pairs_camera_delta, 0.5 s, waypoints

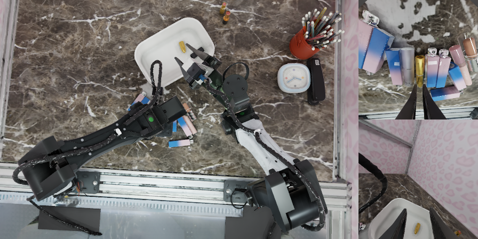R 14 -178 807, -70 -70 15, 65 -71 -27, 43. L -65 23 963, 7 7 99, 100 5 -8, 12. Camera 998, 0 -10 -100

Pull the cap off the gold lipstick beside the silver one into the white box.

R: grip=+1 | L: position x=-10 y=+3 z=+5 rotation rx=-0.5 ry=-2.7 rz=-0.2 grip=+1
